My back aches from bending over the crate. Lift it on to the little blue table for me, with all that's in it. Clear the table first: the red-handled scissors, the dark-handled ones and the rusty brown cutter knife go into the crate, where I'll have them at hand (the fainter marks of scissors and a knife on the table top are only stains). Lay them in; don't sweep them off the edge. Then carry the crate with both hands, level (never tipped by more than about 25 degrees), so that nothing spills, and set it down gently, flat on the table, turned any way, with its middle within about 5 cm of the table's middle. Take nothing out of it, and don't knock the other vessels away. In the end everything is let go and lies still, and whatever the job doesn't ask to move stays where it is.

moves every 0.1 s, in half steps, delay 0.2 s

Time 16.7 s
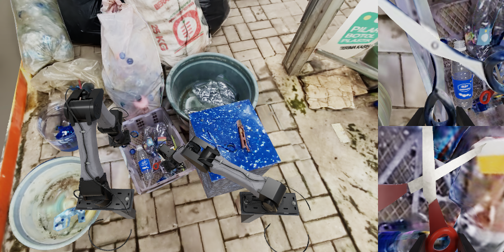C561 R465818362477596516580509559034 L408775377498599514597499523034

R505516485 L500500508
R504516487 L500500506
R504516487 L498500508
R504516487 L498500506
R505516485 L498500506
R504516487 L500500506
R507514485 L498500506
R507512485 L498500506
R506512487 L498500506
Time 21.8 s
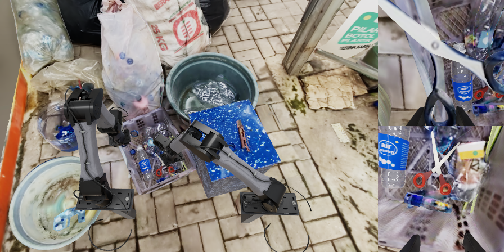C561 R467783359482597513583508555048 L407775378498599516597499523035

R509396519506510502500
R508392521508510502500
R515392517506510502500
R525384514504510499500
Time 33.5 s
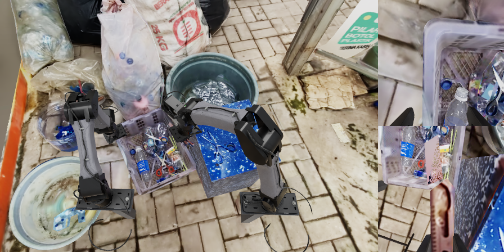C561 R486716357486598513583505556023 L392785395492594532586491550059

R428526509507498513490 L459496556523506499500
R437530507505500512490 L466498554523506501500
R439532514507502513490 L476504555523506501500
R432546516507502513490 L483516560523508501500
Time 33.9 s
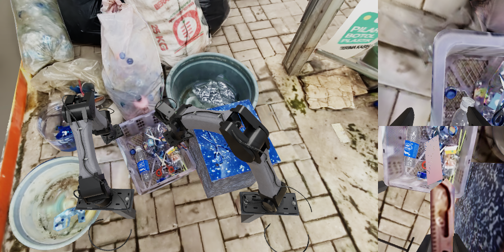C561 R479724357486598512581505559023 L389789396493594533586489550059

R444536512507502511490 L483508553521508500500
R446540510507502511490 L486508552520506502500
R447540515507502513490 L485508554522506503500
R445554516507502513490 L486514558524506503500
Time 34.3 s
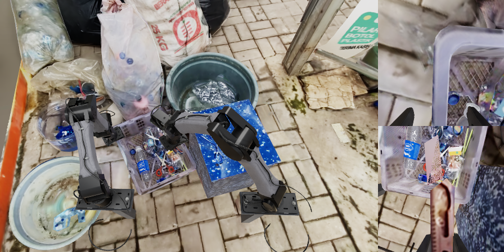C561 R474735357486598511581505559023 L388796396494594533586489549059

R452540514507502513490 L488506553522504503500
R457544512507502513490 L488506551520504502500
R454544513507502513490 L488508557522504503500
R452558514507502513490 L488516559522504503500
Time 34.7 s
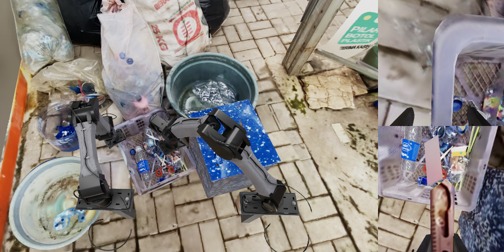C561 R471747357486598511581505559023 L389804396494594533587489549059

R458546512505502510490 L490506553520504502500
R459546510507502511490 L489490549520504502500
R456546513507502513490 L488474553521504500500
R451558516508502513490 L486468558523504501500
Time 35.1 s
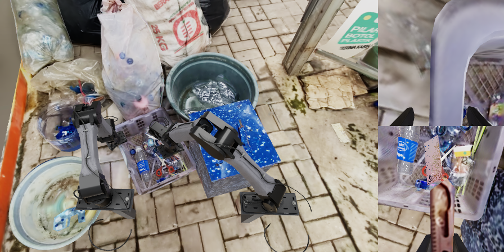C561 R470758357486599511581505559023 L389810396494594534587488549059

R458546512507502513490 L486468557521504500500
R462548509505502510490 L486470557520504502500
R457550512505502510490 L487470555520504502500
R450560514507502513490 L486470552520504502500
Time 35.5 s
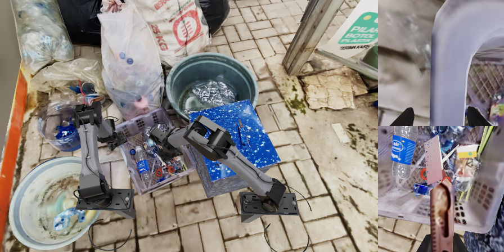C561 R468770356486598511581505558023 L389810397494594534587488549059

R462548509505502510490 L486470550520504502500
R467550506504502508490 L486470550520504502500
R463552509503502509490 L486470550518504502500
R456564513505500510490 L487472548518504502500
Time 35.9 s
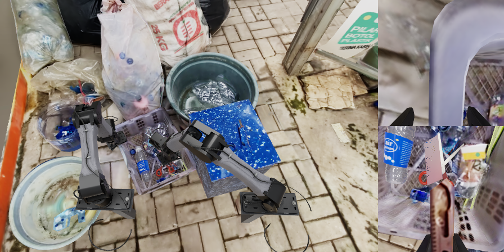C561 R466781357485598511581505558023 L389810397494594534587488549059

R466550508503500509490 L487472548518504502500
R472552504503502509490 L487472548518504502500
R471554506505506512490 L487472548518504502500
R463556509506506514490 L487472548518504502500
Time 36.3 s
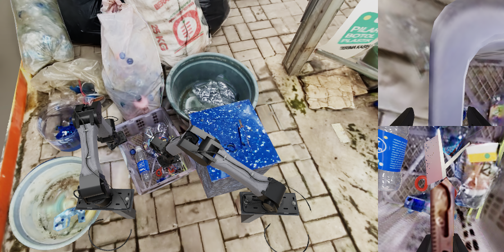C561 R465794357486598511581505558023 L389810397493594535587488549059

R466566508505510516490 L489472547518504502500
R470566507505512518490 L494476538515504500500
R468558509507512519490 L495480528510502501500
R468532509505508518490 L495482522508502500500
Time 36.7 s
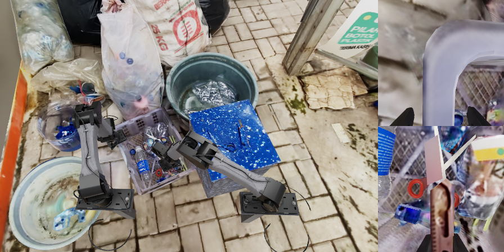C561 R464805357483598513583507556023 L388809400493592539587487547059

R463520511505508518490 L496484520506502500500
R463512511505508516490 L496484520506502500500
R465518510503506516490 L496484520506502500500
R474518504502506513490 L495484517
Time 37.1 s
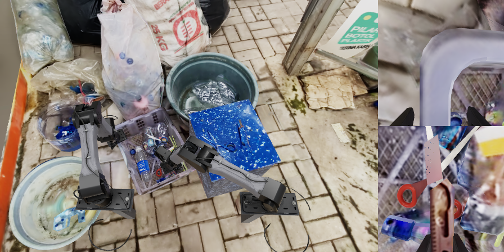C561 R464814358480597515585510552023 L388808401494591540587486547059

R476514503502504513490 L495484517
R471508506502504513490 L495484517
R468504507502504513490 L495484517
R471506506502504513490 L495484517
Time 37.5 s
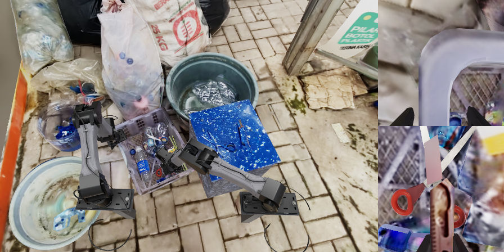C561 R464818357479596516586511551023 L388808401494591540587486546059

R474506504503504511490 L495486517
R473502506503504511490 L493486515
R474496504503502511490 L494488513
R474490504501502509490 L494488513
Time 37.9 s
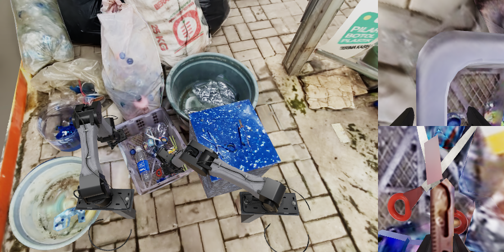C561 R464821358477596517586512549023 L389808402494591541588485546059

R474490504501502509490 L492488512
R474490504501502509490 L494488513
R475490505501500509490 L494488513
R476490503501500509490 L494488513
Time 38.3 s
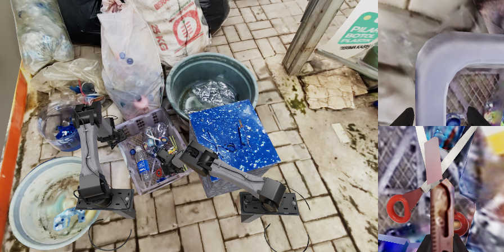C561 R463821358477596517586512549023 L389808402494591541588485545059

R476490503501500509490 L492488512
R476490503501500509490 L492488512
R476490503501500509490 L494488513
R476490503501500509490 L494488513
R478490504501500509490 L494488511
R480492504502500507490 L494488511
R484492503 L494488513
R489494503 L494488511
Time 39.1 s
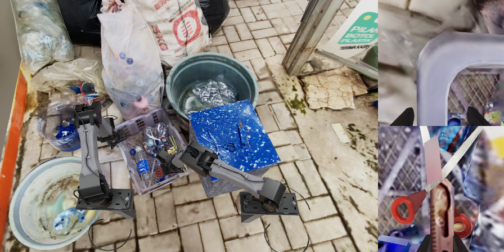C561 R462821358474595517586514549023 L388808402494591541588485546059

R493496502 L494488513
R494496500 L494488511
R493496502 L494488511
R494498500 L494488511
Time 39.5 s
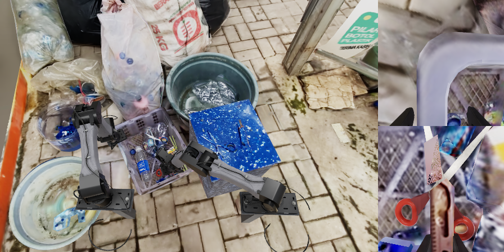C561 R461821358474595517586515549023 L388808402494591541588485546059

R494498500 L494488511
R494498500 L494488511
R496498501 L494488511
R496498501 L496488511
R496498501 L496490511
R496498501 L498492508
R496498501 L500494506
L499496504
L499496504
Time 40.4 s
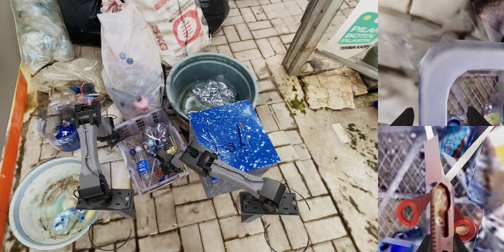C561 R461820358473595518586515549023 L388807403494591542588485546059

R498506499 L499496504
R500512500 L501496504
R501512498500500500517 L499496504
R505508497498500499517 L499496504
R505506497499500497514 L501496504
R508506496 L501496504
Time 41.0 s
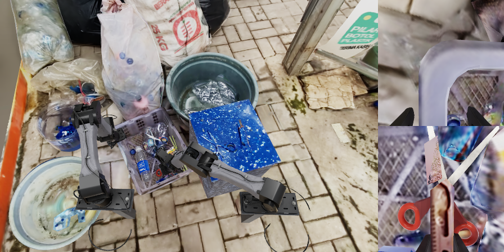C561 R460821359472594518586516549031 L388807403494591542588485546059

R508506496 L501496504
R510506495 L501496504
R510484495500486492500 L499496504
R512462495504472487500 L499496504
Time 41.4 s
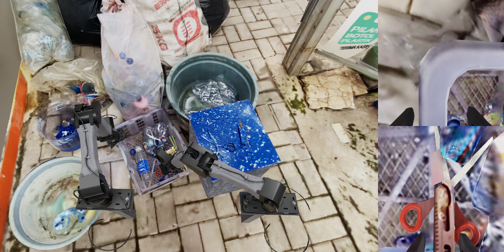C561 R459821359472594518586516549038 L388807403494591542588485546059

R512442495505458483500 L499498504
R494410505507448483500 L499498502
R475384519511444487500
R473378521511440487500
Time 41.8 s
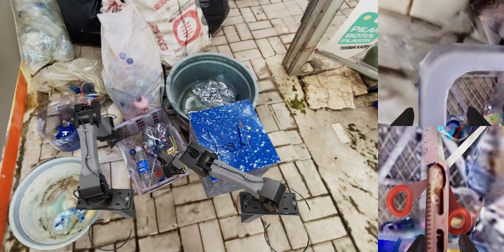C561 R464822355477596515581511558038 L388807403494590542588485546059

R487386515509440484500
R503400503507440479500
R520412496506440475505
R523414495506440473505
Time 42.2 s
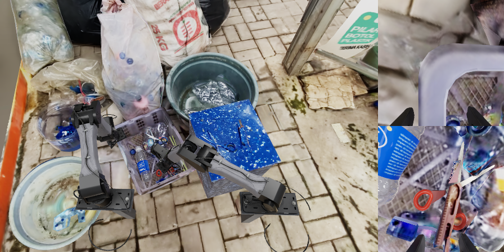C561 R458805359475596515561504579038 L388807403494590542588485546059

R527416494506440475500
R529416494508440475500
R537424491508440475500
R543430488508440475500
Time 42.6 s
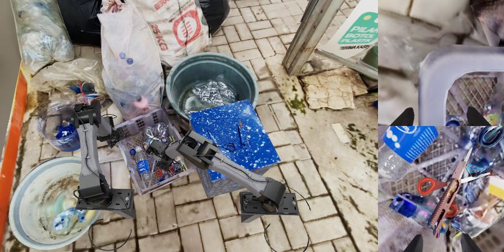C561 R460798358480597512542498591043 L388806403494590542588485546059

R553442485508440473508
R560448483510440474508
R567456481510440474508
R567462479512440476500
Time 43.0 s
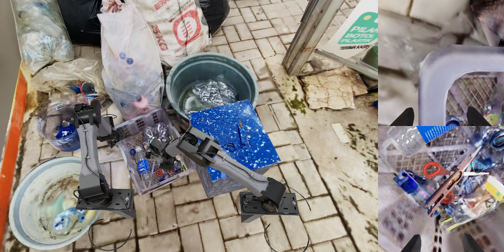C561 R466792354487599509512493599050 L388806403494590542588485546059

R562464482512438481506
R559464485514438483500
R549468490515438486505
R541472496517438486500
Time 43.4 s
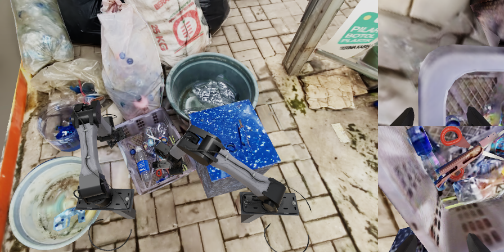C561 R477792349496600507488493599057 L388806403494590542588485546059

R534492500516448490500
R531508501513458492500
R520526510510472495500
R518540510508482494500
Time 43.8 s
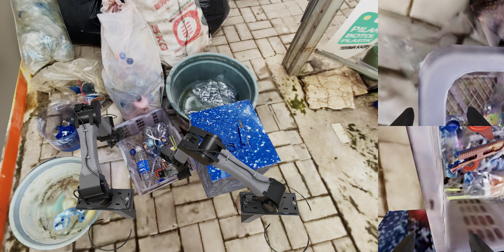C561 R484793346498599510463490592060 L388806403494590542588485546059

R525554506503488490500
R529542503501492490500
R523530505501494490500
R516522509502496492500
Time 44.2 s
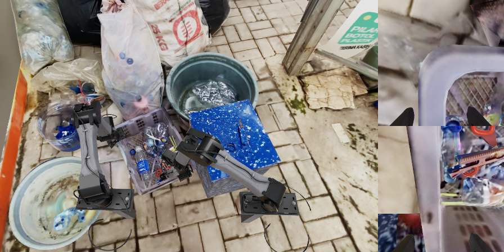C561 R484800346497599513456487589060 L388806403494590542588485546059

R515524511502496492500
R523524505502496492500
R530524503501496490500
R528522505501496490500
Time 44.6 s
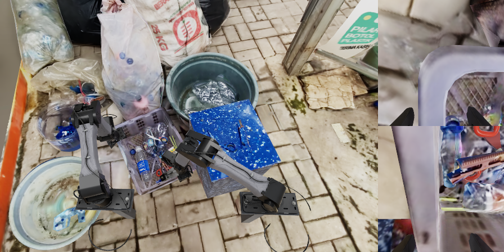C561 R483803347495599514456486589060 L388806403494590542588485546059

R523520505501496490500
R523520505500496492500
R525514506500498492500
R526508504501498490500
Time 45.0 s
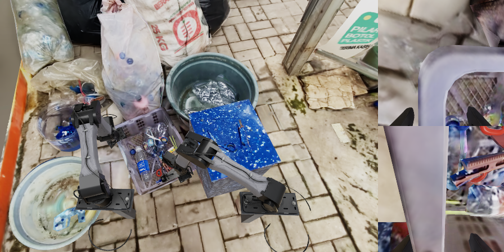C561 R483806347495599514455486588060 L388806403494590542588485546059

R524504503501496490500
R524502503500496492500
R526504504501498490500
R529504503501498490500
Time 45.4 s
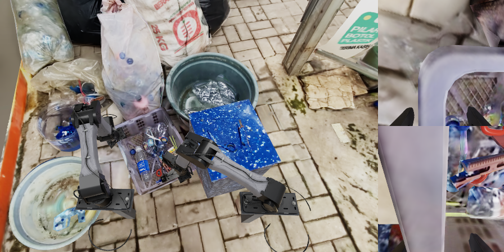C561 R483807347495599514455485588060 L388806403494590542588485546059

R529504501499498489500
R529504503499498489500
R529504503499498489460 L501502498500500500460
R527504500499498489460 L501502498500500500460
R530504499499498489460 L501500498500500500460
R527502502501498490480 L503502499500500500479
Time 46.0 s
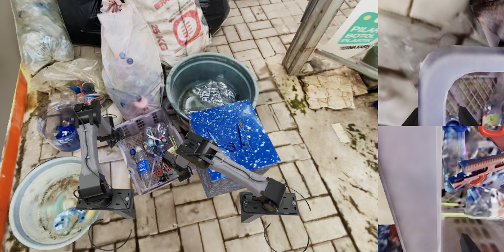C561 R483807347495599514455486588031 L388806403494590542588485546031

R523500505500498492487 L506502500500500500486
R523500505500498492487 L504502499499500502486
R523500505500498492487 L504502499499500502486
R518482497500496492490 L500484494
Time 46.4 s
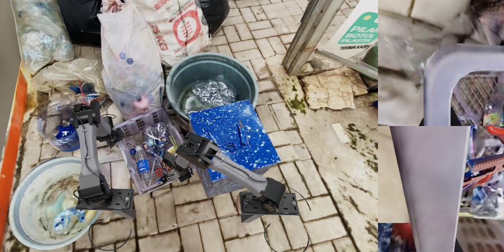C561 R483808347496599513455487588015 L387806403494590543588484546015

R511464491500496492490 L497464491
R503442482502498492490 L491444481
R494420473500498492490 L489428476
R488400465499498489490 L487418475
R485388462500500487490 L489410476504502495490
R495382469500498487490 L495406482504502495490
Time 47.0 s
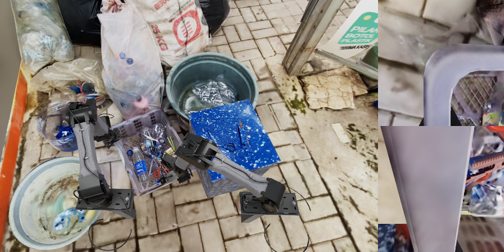C561 R480802343494599514455485588015 L383798398491591540588488547015

R506376475500498485490 L504406487504502493490
R517404486500498485490 L514436496505500491490
R523434495501498484490 L516464501505500491490
R525458495500498485490 L518488502504500493490
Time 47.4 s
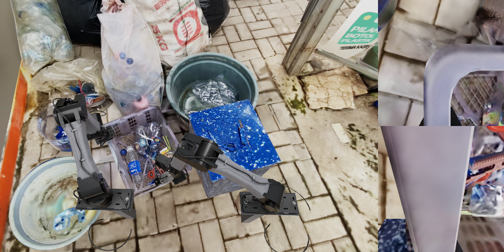C561 R476791340493599514456485588015 L380786395490591540588489546015

R525466493500496485490 L520498498502500492490
R525466493500496485490 L520498498502500492490
R525466493500496485490 L520496498502500492490
R527466494500496485490 L520496498502500492490
R527466494500496485490 L520496498502500492490
R526436496498496485490 L519470500502500492490
R526406498499496483490 L520442502503498490490
R525362506499496483490 L517402512503500490490
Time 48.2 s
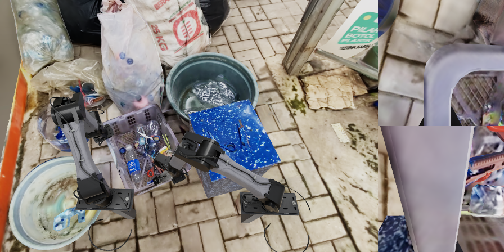C561 R476788340493599514456484588015 L379783396491591541588488546015

R526332517500498481490 L519376521504500489490
R529318528500496481490 L520364531502500488490
R533364521499496483490 L523410522502498488490
R533366521497494482490 L523416522497496489490
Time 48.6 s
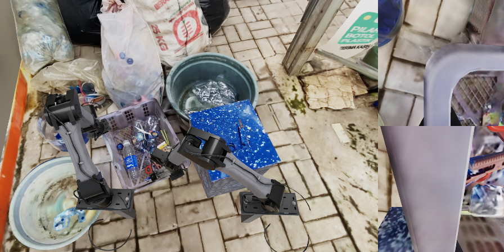C561 R474773341494599515456484589015 L379768398492590542588487545015

R533360523497494482490 L522410524497496489490
R531330529497494482490 L521378532499498489490
R531358527501494484490 L522394530501498490490
R534352519501494484490 L525386520503496490490
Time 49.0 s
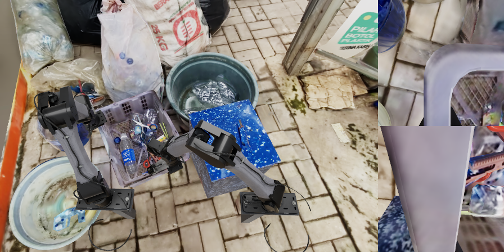C561 R474757344496599514456486589015 L378754401493591541588486545015

R537350508501494484490 L529386509501498490490
R542328501499494483490 L530370503499498489490
R539360502500494485490 L530394505499498489490
R539356504500494485490 L530384505501498490490
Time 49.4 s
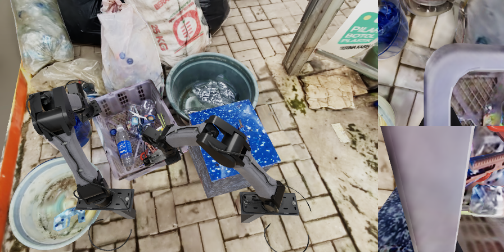C561 R473736346498599514456487589015 L377735403494590542588485545015

R539352502500494485490 L530382505499498489490
R540330500500494485490 L530360503499498489490
R542364499502494488490 L533384502501498490490
R549360499504494489490 L539378497501498490490
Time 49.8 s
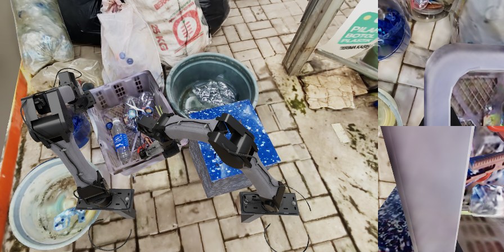C561 R473718347500599514456488589015 L377719405495590542588484545015

R554354496502494488490 L543376497499498489490
R576342492502496488490 L568366498499498489490
R576374492504496489490 L566394498501498490490
R594378488504496487490 L584396493501498490490
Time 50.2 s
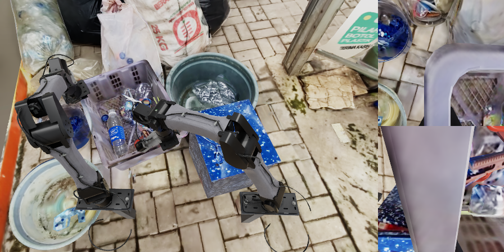C561 R473703348500599514456487589015 L378704405495590543588484545015

R600400483502496488490 L595420496501500490490
R607414481503498490490 L606426502500502492490
R612426478503500490490 L613434500502502494490
R612448478504500493490 L615446502504502495490
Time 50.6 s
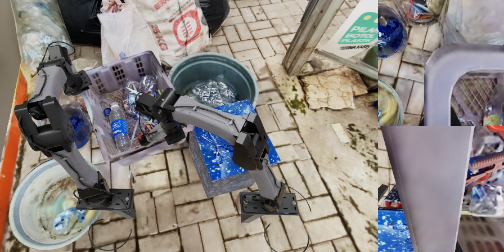C561 R481689346502599514457488590015 L387691405497590543588482544015

R609464480506500494490 L611460501503502497490
R607476481506500494490 L606466502505502497490
R606482483506498494490 L604472501
R605486485506496495490 L601476500505500497490
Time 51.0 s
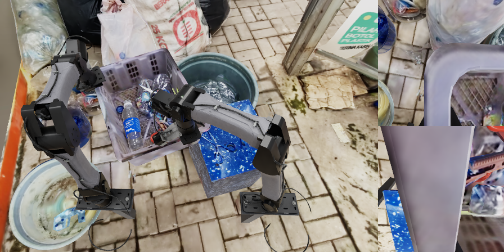C561 R497683342503599513462490592015 L405687405500591542590482539015

R605490485506496495490 L601478498
R605490485506494494490 L601482498505498497490
R605492485506494494490 L599482500505498497490
R603494484506496494490 L598484501505498497490
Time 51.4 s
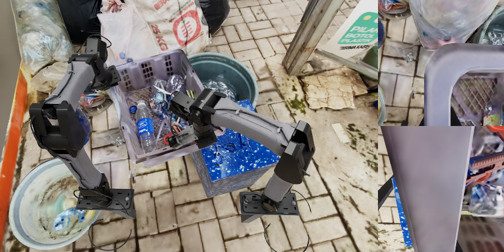C561 R508683339503599513465489593015 L419687405501591542591482536015

R578494491506494494490 L570484503
R579494489506494494490 L573484506504498499490
R583496488506496495490 L581486511504500499490
R601498486506498494490 L601488511
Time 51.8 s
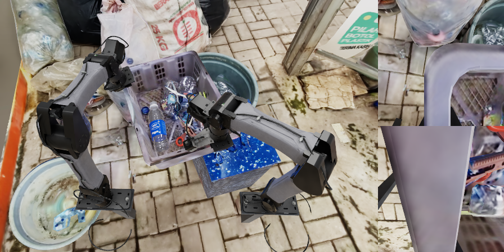C561 R519683336504599513466489593015 L431687404502591542592482535015

R584496487504498493490 L584496512
R582498486502498492490 L586504514503502497490
R585502483502498492490 L590504514
R601504479502500492490 L606502516503504499490
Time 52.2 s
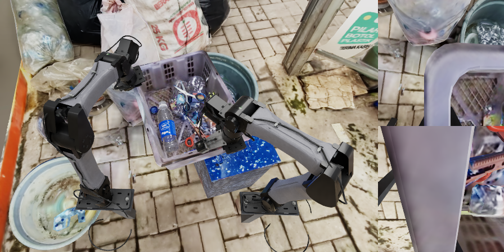C561 R529683334503599514467488594015 L442685403502590543592482534015

R581500481504500493490 L588500515
R579500481502498492490 L584502512
R582502478502498492490 L587504509503502499490
R598506476502498492490 L603506511
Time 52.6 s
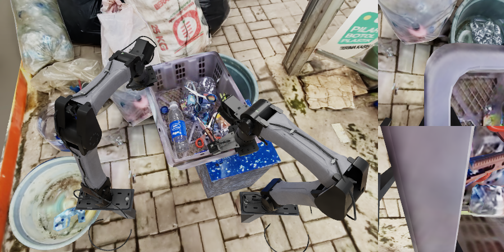C561 R539683333503599514470488595015 L454686404503590543593482531015

R579502476502498492490 L585508510
R579502476502498492490 L584510507503502499490
R581506475500498494490 L584510505
R594510473502498494490 L603510507503504499490
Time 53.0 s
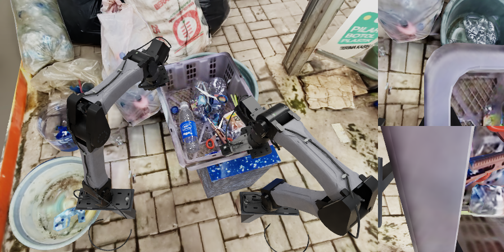C561 R549684331503599514472487595015 L465686404504590544594482529015

R596516467502500494490 L609518507
R589522463 L606528504500504500490
R578526464500500494490 L592534500499504502490
R553520471500496494490 L563528501
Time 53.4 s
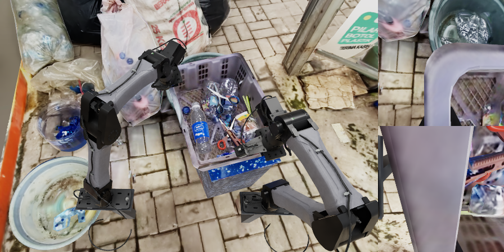C561 R561685330504599515474486596015 L479687404506589544595481526015

R535528475499494496490 L538536499
R524536478499494497490 L523540501501496504490
R522542477499494496490 L523548501
R521534479500494494490 L523552501
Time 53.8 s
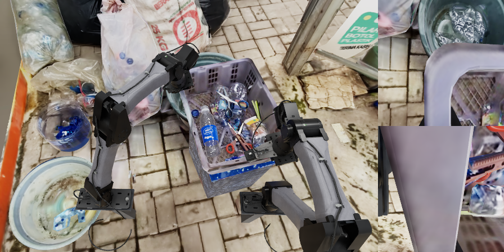C561 R568690327502599515476486596015 L487690403506590544595482524015

R521530479499494491490 L522552505
R520526483500494492490 L523548507
R520524483501496490490 L524544512
R519516485501496490490 L522536511
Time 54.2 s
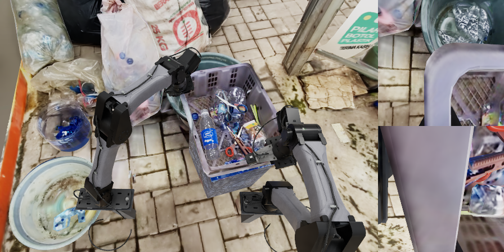C561 R568695326500599513476488596015 L487695402504591542596484525015

R517516486503496490490 L522532511
R517518485503496490490 L522534511
R517522485501496490490 L520538510
R516520484500494492490 L518538508
